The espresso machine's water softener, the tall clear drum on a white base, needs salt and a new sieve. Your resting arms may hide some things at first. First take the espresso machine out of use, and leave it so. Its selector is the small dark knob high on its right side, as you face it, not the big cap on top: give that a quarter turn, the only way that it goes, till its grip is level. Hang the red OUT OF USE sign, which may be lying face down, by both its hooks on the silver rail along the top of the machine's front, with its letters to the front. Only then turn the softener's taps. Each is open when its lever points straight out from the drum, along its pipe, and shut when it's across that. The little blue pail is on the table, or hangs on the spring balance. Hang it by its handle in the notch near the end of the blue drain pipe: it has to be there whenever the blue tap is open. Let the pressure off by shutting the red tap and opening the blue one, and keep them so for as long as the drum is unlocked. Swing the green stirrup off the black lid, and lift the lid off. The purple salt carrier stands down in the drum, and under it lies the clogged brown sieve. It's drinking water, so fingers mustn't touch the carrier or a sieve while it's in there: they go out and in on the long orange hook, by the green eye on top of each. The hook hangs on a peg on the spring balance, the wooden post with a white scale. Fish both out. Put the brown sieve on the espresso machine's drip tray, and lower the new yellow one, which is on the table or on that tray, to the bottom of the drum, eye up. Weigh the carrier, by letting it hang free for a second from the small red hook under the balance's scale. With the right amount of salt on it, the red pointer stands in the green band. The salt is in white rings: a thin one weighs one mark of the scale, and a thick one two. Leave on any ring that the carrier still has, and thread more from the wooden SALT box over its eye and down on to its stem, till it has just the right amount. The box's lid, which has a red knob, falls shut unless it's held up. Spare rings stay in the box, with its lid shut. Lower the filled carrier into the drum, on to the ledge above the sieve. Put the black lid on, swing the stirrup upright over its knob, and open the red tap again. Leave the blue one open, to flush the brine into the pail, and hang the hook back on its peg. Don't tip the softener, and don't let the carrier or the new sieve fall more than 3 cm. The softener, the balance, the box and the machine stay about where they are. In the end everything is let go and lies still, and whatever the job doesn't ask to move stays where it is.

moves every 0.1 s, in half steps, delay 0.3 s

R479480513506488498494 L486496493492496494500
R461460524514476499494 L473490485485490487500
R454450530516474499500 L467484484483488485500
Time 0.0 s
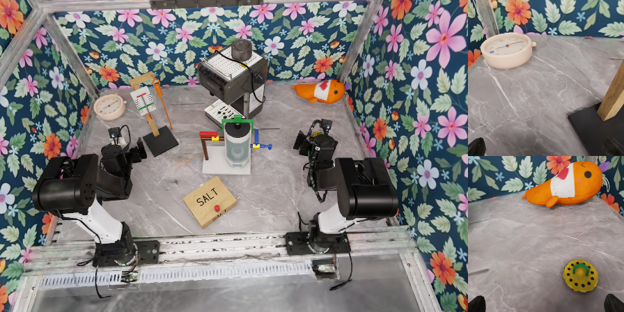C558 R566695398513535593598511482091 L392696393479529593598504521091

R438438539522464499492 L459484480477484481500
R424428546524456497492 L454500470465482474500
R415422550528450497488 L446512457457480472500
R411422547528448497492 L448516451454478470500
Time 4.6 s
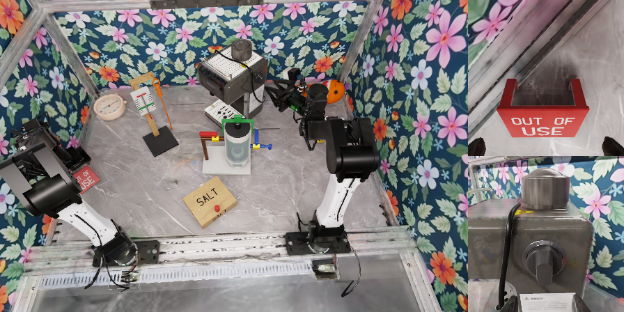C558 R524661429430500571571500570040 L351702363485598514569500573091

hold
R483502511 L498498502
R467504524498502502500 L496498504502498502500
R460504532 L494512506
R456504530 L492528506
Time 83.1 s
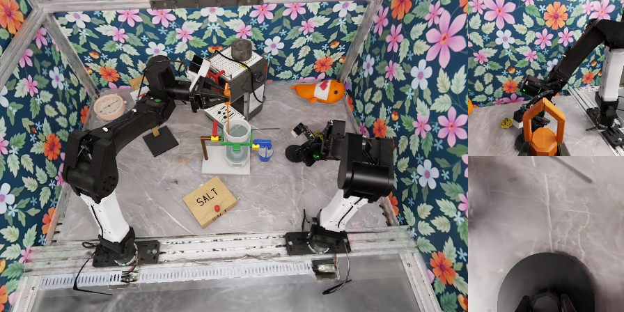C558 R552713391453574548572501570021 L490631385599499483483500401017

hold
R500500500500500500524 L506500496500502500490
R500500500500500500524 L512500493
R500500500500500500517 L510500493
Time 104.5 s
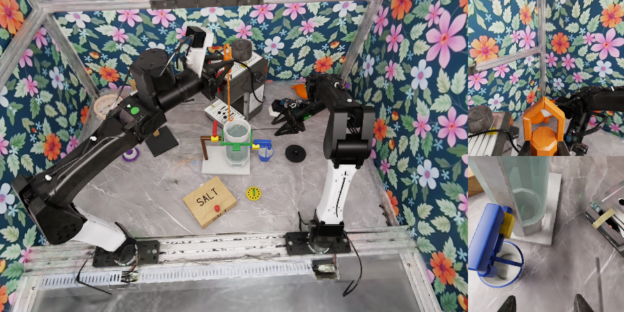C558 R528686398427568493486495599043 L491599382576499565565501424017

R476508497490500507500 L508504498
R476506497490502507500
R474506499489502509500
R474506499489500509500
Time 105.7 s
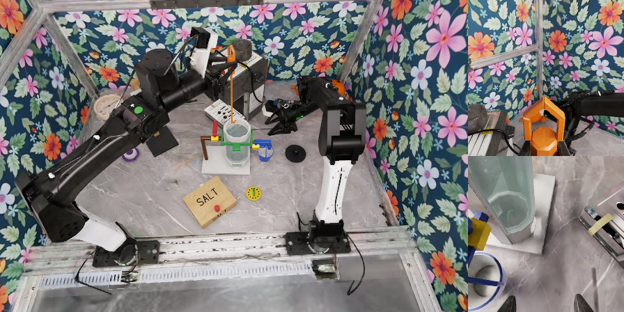C558 R523691402426567493486496599043 L493600382577500564564500423017

R497504488492500502500
R501504490494500500500
R500506492
R500504494
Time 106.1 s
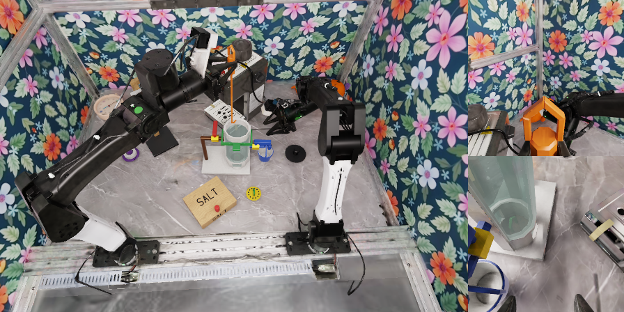C558 R521690401424565492487497599043 L493600382577500564564500423017

R500504498
hold
hold
hold
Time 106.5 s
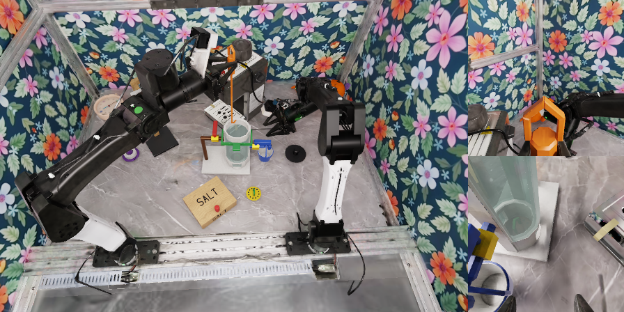C558 R521690400424564490487500599043 L493600382577500564564500423017

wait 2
L500500500500486500490
L498502500498472498490
L498498502500458496490
L491496510500446496490
L483494517500440494490
L479494521500436494490
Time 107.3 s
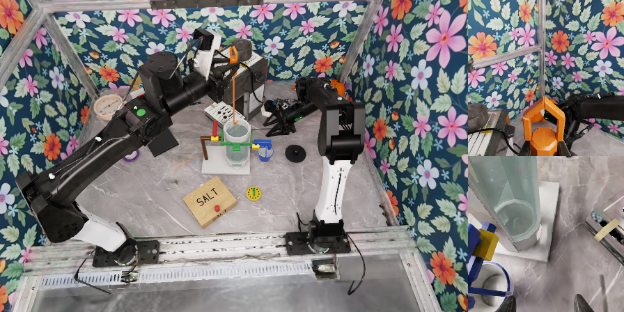C558 R521690400424564490487500599043 L495600381574500568568500426016

L477498523500434494490
L477502521498434494490
L477530519498444496490
L477558519498454500490
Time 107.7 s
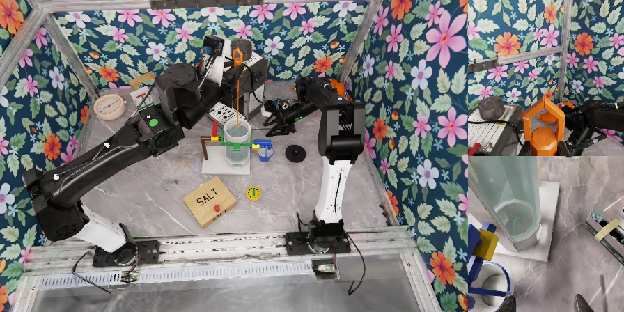C558 R521690400424564490487500599043 L497600379556499583583500444016

L479570517498466502490
L481586511498476500490
L482590503500482496490
L484566501502488494490
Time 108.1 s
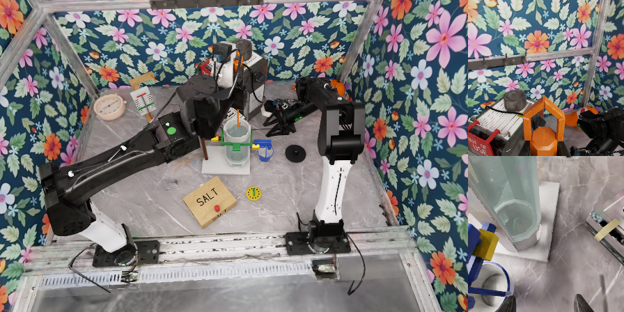C558 R521690400424564490487500599043 L496604380535499594594499465016

L486552497502488492490
L490540497505486488490
L494562498504484492490
L496560500502486496490
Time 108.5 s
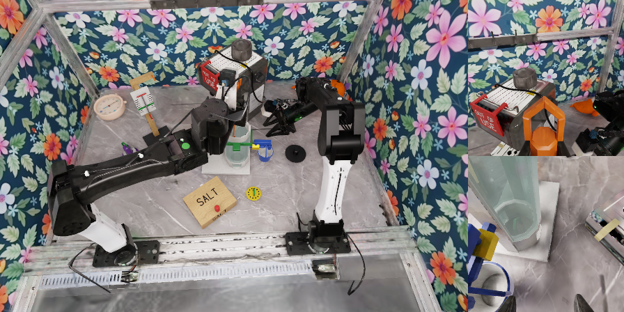C558 R521690400424564490487500599043 L495620381527503596596503473016

L498574502500486498490
L496582500500484498490
L494584498500484498490
L496588498500484500490
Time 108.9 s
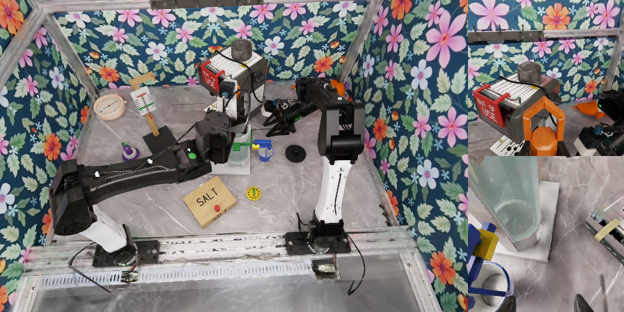C558 R521690400424564490487500599043 L495627380522500598598500478016

L494580500500484498490
L492570500500484498490
L490558499500486498490
L492550498500490498490
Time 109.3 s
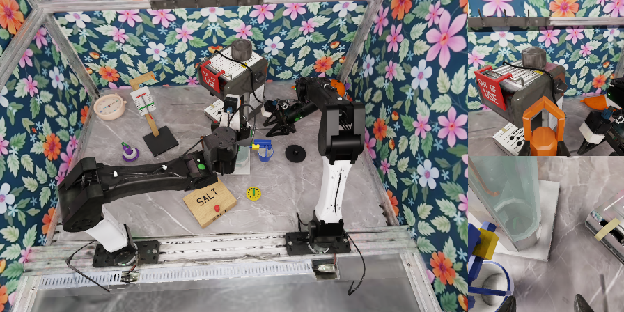C558 R521691400424564490487500599043 L495638380516501599599501484016

L494546498500494498490
L496544498
L498544498
L498542498
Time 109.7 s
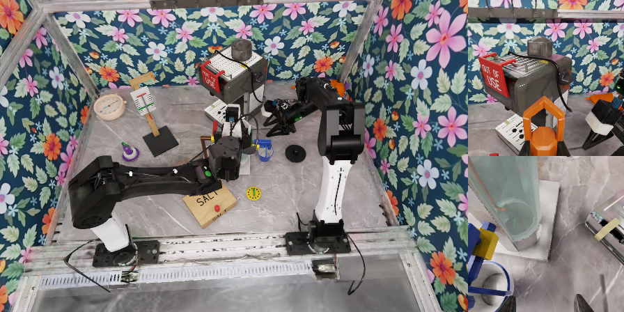C558 R521691400424565490487500599043 L495645380511500599599500489016

L498542500
L496544500
L496544500
L496540500
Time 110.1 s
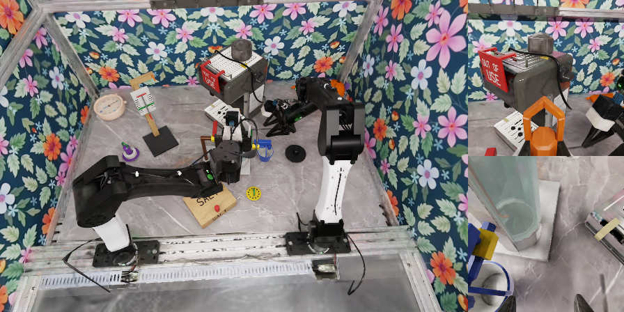C558 R521691400424565490487500599043 L495648379510499599599498490016

L496532500
L496528500
L494528500498498506490
L494528500498498506490
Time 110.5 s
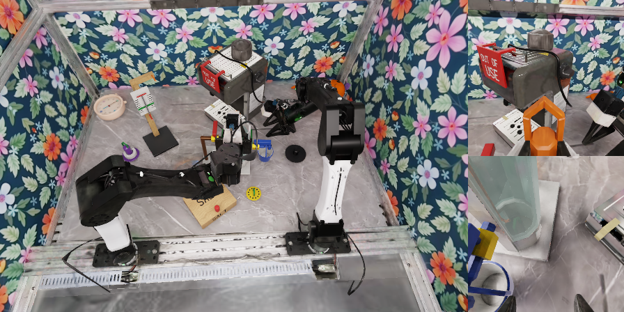C558 R521691400424565490487500599043 L495650379510499599599498490016

L494530500498498506490
L496526500498498506490
L498516500
hold
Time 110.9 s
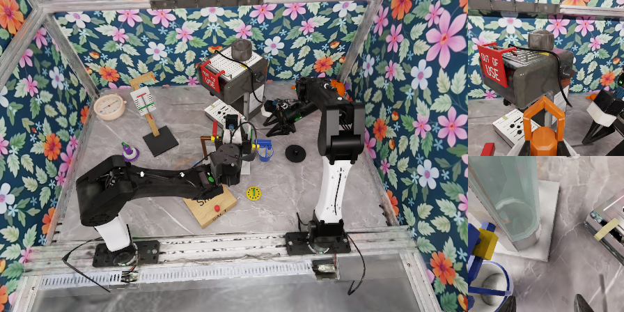C558 R521690400424565490487500599043 L495651379510499600599498490016

hold
hold
hold
hold
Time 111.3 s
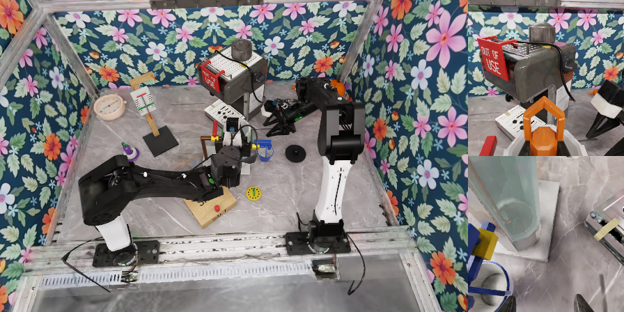C558 R521690400424565490487500599043 L494654379509500600600499491016

L500498504
L502498508
L502498508
L502498508
L502498506
L502498506
L502496504
L502496504
L502494504
L502494504
L500494504
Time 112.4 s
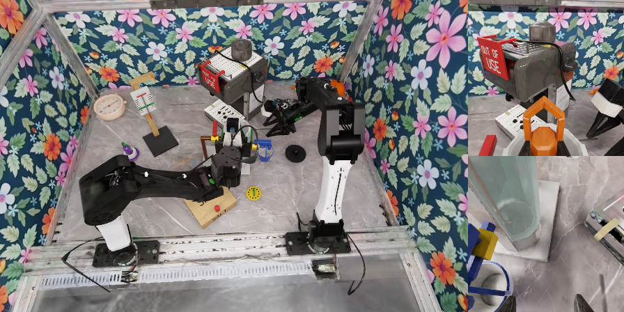C558 R521690400424565490487500599043 L495655379509500600600500491016

L500496502
hold
hold
hold
L502500500
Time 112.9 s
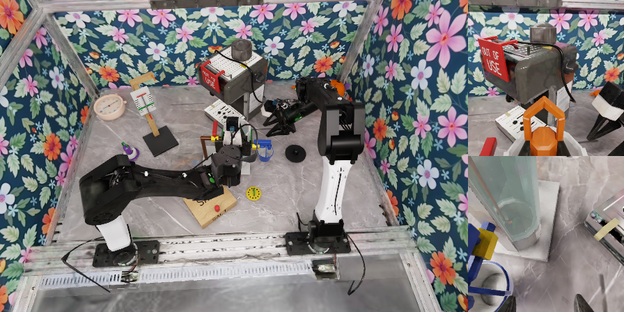C558 R521690400424565490487500599043 L495654380509500600600499491016

hold
L502500508500498500490
L503500516500496498490
L503502522500494498490
L503504524500494500490
L499506514
L498504506
L498504502
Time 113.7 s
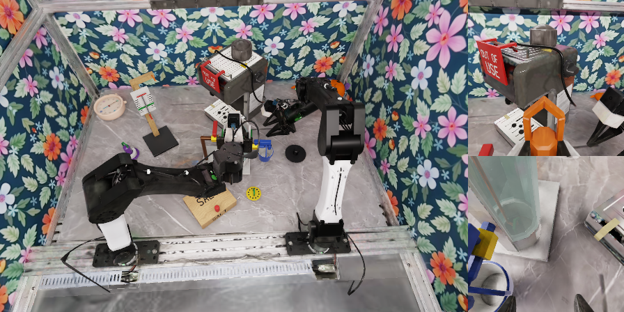C558 R521690400424565490487500599043 L495653383507499600600498493016

L498504500
L498504500
L498504500
L494506498
L488508495
L482494493500498498490
L477480489502498496490
L477454487504498492490
L475430483505498490490
L483404483504504492490
